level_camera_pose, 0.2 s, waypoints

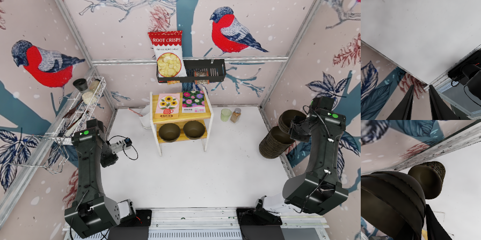R 512 608 425, 19 88 43, -33 47 -82, 14. L -333 677 324, -7 99 13, 58 15 -80, 29. Camera 897, -1 77 64, 100 2 0
R628652356519588543467547418014 L417669331493599513558515420029

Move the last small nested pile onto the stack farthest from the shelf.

R627657355514592538466540415000 L417669331493599513559515420029
